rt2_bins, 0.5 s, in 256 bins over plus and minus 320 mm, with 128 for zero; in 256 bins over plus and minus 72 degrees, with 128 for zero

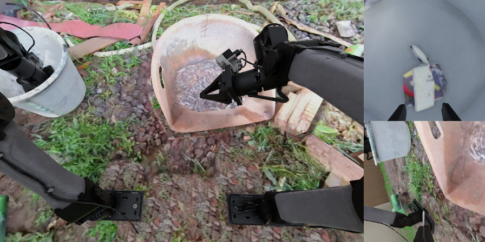R 294 -48 186, 0 86 -51, -1 -51 -86, 1. L 373 479 60, 13 9 -99, 56 -83 0, 42. Camera 55 4 598, 36 2 -93, 3 -100 -1

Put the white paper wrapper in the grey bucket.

0 128 128 128 128 128 128 255 127 127 159 134 120 128 134
